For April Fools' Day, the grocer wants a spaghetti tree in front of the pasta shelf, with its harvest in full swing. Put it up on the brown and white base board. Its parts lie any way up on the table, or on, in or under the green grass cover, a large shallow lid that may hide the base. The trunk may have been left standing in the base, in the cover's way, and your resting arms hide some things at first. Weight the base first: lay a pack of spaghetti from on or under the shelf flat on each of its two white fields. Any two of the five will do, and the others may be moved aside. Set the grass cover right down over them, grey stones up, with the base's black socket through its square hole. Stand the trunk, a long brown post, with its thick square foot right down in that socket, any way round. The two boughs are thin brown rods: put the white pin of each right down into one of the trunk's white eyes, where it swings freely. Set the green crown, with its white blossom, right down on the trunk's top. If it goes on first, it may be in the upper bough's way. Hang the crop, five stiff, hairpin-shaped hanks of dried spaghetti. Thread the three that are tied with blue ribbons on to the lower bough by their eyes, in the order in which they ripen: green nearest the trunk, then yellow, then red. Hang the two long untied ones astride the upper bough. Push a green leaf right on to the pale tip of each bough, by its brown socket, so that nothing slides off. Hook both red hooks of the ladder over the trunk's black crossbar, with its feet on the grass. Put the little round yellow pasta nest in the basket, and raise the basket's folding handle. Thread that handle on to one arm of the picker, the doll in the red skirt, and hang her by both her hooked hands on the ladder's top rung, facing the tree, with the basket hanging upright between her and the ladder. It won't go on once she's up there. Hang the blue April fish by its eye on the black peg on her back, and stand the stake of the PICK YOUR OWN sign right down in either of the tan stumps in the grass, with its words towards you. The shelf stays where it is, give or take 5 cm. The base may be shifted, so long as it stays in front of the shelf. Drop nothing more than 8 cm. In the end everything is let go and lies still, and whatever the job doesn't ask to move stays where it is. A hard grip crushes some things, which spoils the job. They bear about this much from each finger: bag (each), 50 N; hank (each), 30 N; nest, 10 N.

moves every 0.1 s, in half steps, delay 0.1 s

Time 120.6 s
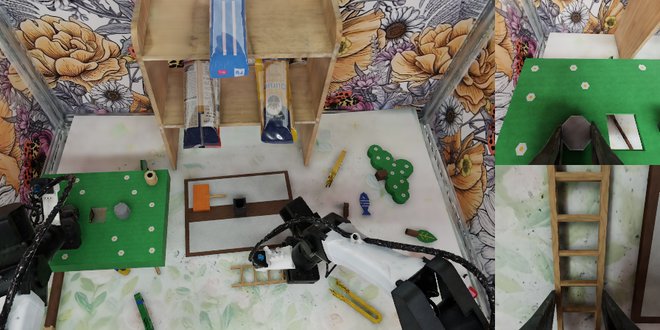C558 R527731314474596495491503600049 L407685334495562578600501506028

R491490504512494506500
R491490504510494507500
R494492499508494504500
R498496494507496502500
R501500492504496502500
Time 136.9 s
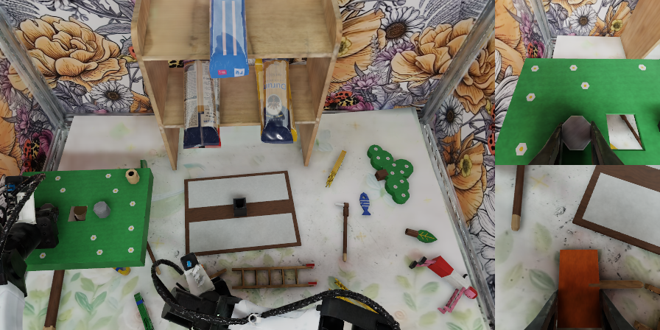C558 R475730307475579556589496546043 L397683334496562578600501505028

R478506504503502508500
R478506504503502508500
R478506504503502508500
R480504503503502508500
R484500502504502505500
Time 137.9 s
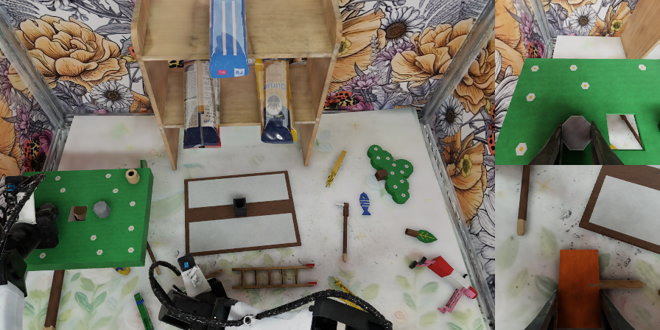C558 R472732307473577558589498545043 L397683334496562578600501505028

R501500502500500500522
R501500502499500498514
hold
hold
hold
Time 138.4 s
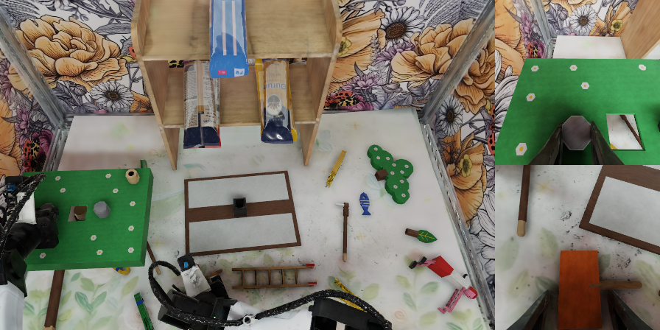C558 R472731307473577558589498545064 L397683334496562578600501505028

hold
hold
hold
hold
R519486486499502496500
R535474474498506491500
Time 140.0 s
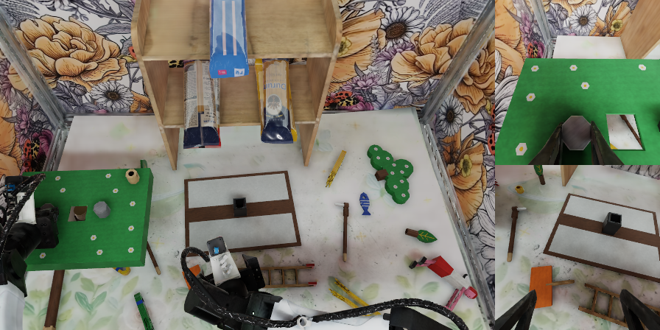C558 R490706316479562575594493533093 L397683334496562578600501505028

R580376593546522515500
R581376592546524515500
R584382589544524515500
R586386585542524516500
R578398574538522514500
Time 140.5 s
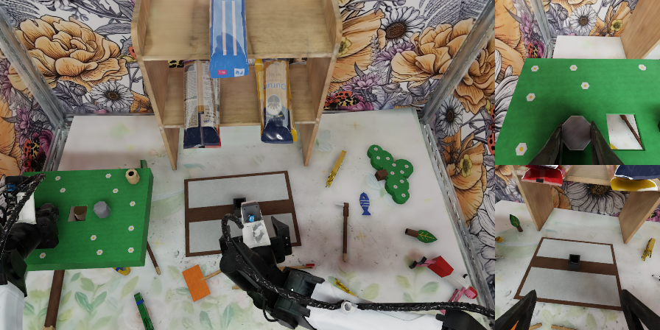C558 R506688333486543589598494518093 L397683334496562578600501505028

R570408563535520514500
R554420549530516513500
R547432540526512511500
R539444526522510509500
R532452516517508510500
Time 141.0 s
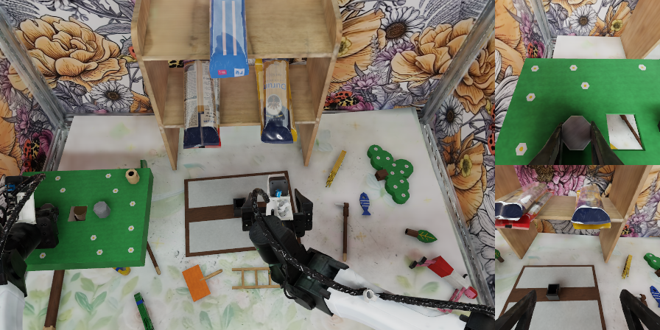C558 R517677344494531595600496507093 L397683334496562578600501505028

R527460510514508509500
R524464509513508508500
R522466506513508508500
R518466504512506509500
R517468502512506509500
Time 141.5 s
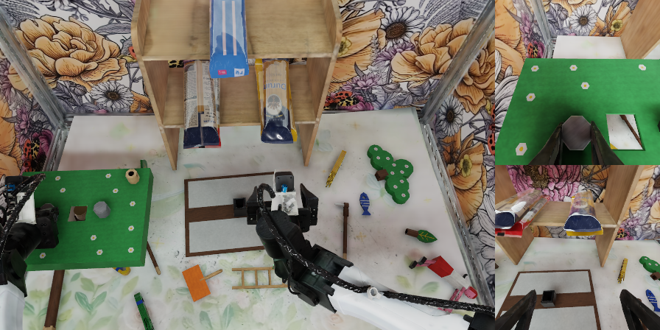C558 R519675346496528596600496505093 L397683334496562578600501505028

R517468502512506509500
R517468502512506509500
R517468502512506509500
R514472502510504507500
R508480501506504505500
R503492500
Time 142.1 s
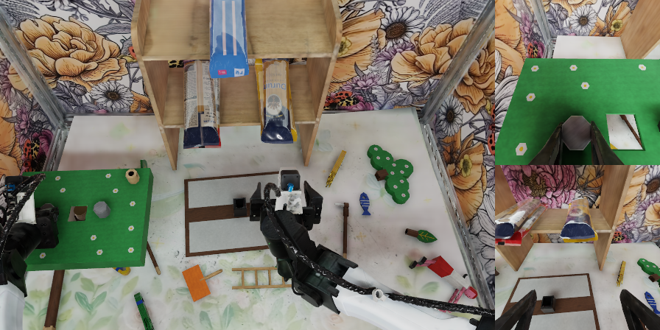C558 R521672346497524597600499503093 L397683334496562578600501505028

hold
hold
hold
R497504500
R497504500
R497504500
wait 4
R492518513488494497500
R488534527475490494500
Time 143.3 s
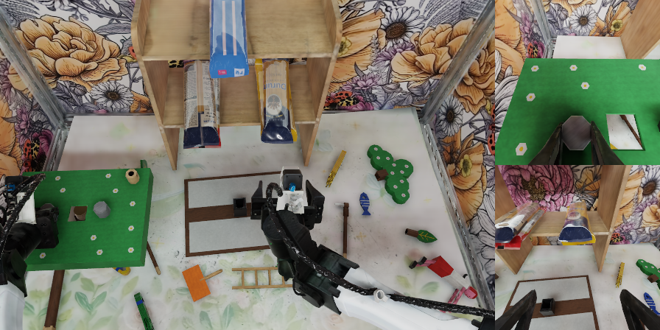C558 R522671347498523597600499502093 L397683334496562578600501505028

R486530555470492493500
R488520574469494496500
R490516557475496496500
R490508557479496498500
R487504560480496500500
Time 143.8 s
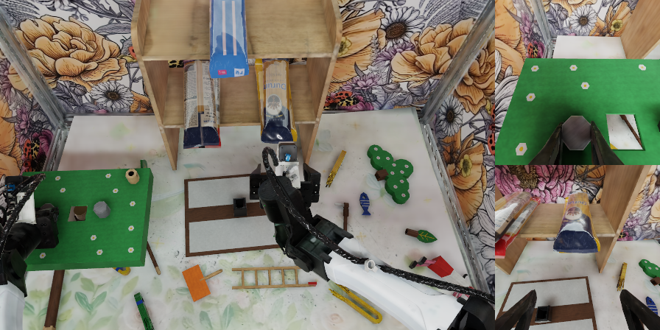C558 R521672358499535594600497502093 L397683334496562578600501505028

R488498564484496502500
R491496572487498502500
R491496572488496501500
R487494562491496502500
R491504562493496500500
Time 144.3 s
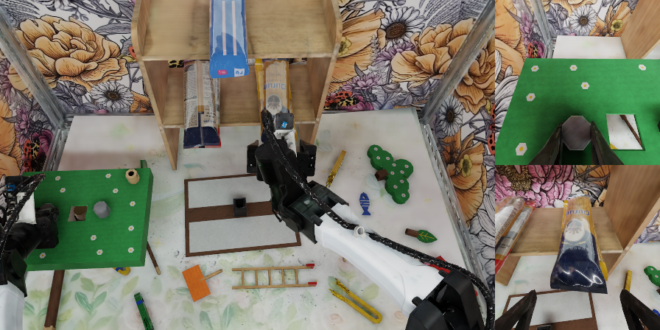C558 R520669373500540592600498500093 L397683334496562578600501505028

R494514559494494499500
R493516548494494499500
R496518545496494498500
R494512542496494498500
R493506540
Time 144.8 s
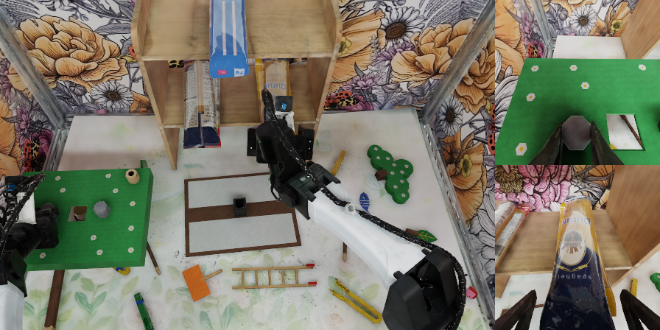C558 R520671383501542591600499500093 L397683334496562578600501505028

R494506539
R496510531
R495510526
R494510519
R497508520499498498500
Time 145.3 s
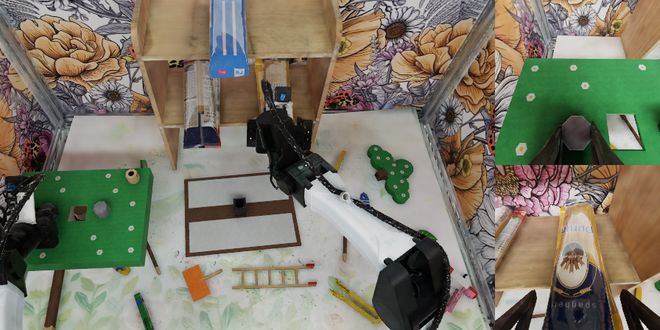C558 R520671389500542591600499500093 L397683334496562578600501505028

R498504521
R500504523500500500500
R503502520
R504504515
R501502512
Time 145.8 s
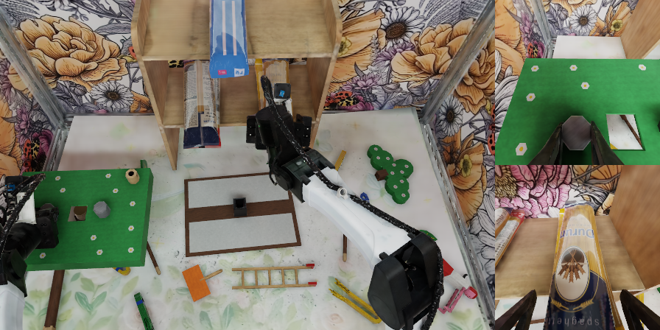C558 R520672392501541591600499499093 L397683334496562578600501505028

R499502508499498498491
R499504508499498498491
R498504507499498498482
R498506507499498498486
R499506506499498498492
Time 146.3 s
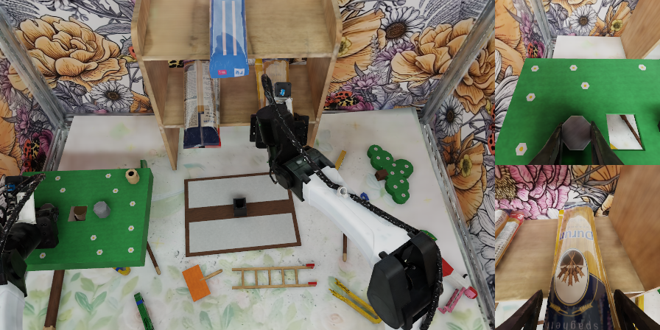C558 R520672392501541591600500499076 L397683334496562578600501505028

R501504504
hold
hold
R497498500498498501491
R497500500498500501491
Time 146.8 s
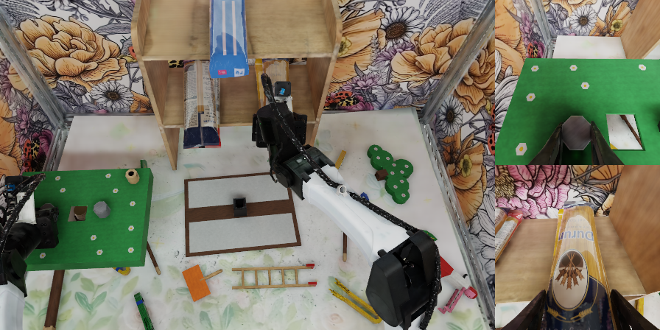C558 R520672393501541591600499499069 L397683334496562578600501505028

R499500498500500500482
R502502499500502500482
R502502499500502500482
R502502499500502500482
R502502499500502500482
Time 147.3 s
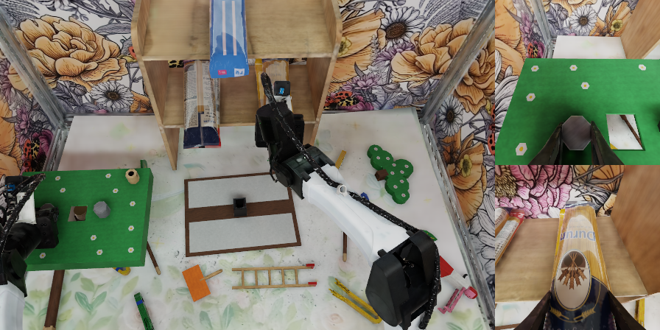C558 R520672393500542591600499500056 L397683334496562578600501505028

R502502499500502500491
R502502499500502500491
R502502499500502500491
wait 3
R504488495
R506478491500506500490
R506464475502508503490
R510452463505508504490
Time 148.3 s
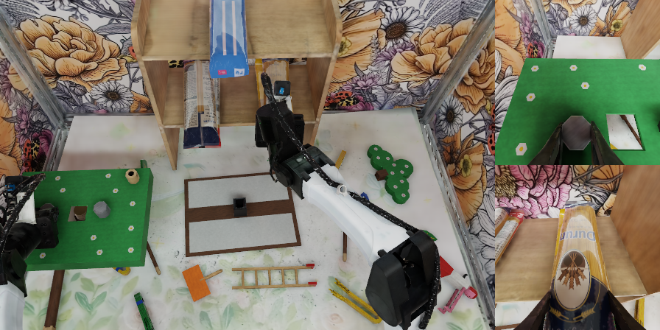C558 R520672393501542591600499500056 L397683334496562578600501505028

R512454436505508504490
R512454409505506504490
R511454414504504505490
R508456414504502505490
R509458416504502505490
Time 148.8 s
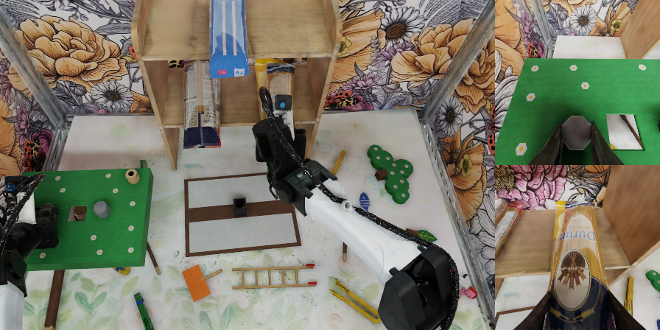C558 R521672382505543590600497496056 L397683334496562578600501505028

R513460420505504504490
R512460413504504502490
R513460410504504502490
R515460414504502502490
R507458410507496502490
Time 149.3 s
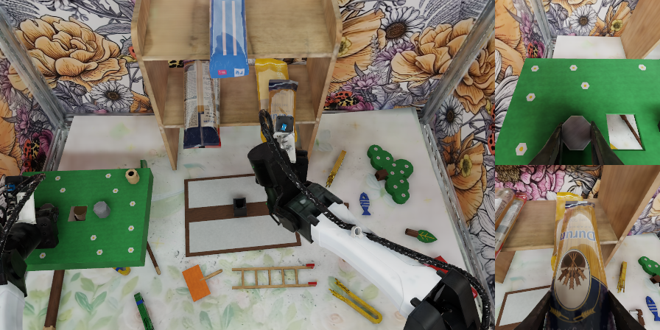C558 R521671367506545589600497495056 L397683334496562578600501505028

R498454411508492504490
R492452413508488504490
R486450425508482507490
R486448438509476508490
R485448446510472510490
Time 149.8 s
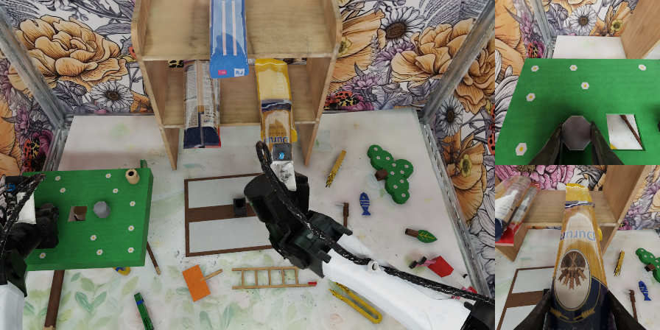C558 R519671351501546589600495502056 L397683334496562578600501505028

R479446448510466510490
R481446454511464512490
R484444462512462513490
R492444469512462513490
R491442472514462515490
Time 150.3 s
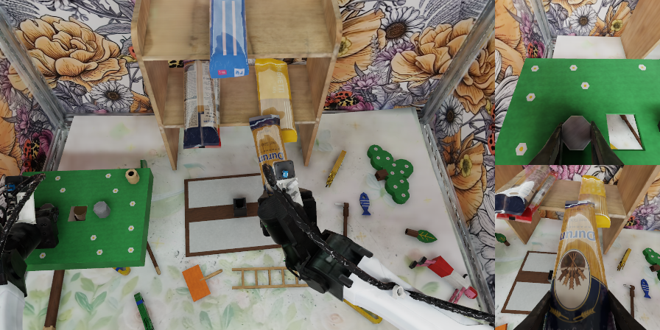C558 R519672341487549586598494518056 L397683334496562578600501505028

R494442475515460516490
R495442476515460516490
R495438476516460518490
R492418479520460523490
R491404482525462526490
